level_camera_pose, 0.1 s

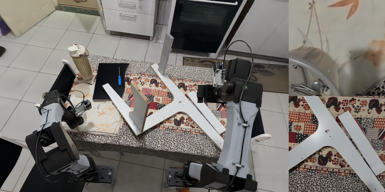R 282 582 358, 1 88 48, 100 0 -2, 92. L -321 832 346, 17 96 22, 69 4 -72, 36. Camera 891, 2 86 51, 100 -2 0
R571646339501588548600500498092 L420708336517596522569504428036

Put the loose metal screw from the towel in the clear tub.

R571645339501588548600500498092 L420707337516596523569506428038
